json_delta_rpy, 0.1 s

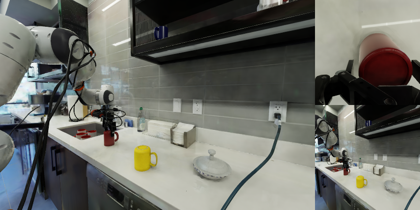R 518 404 66, 0 0 -100, 0 100 0, 89. Camera 109 -429 359, 73 67 -9, 68 -74 0

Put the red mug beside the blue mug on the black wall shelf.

{"arm": {"position": {"x": 1.4, "y": 0.9, "z": -0.6}, "rotation": {"roll": 0.2, "pitch": -0.3, "yaw": 0.2}}}
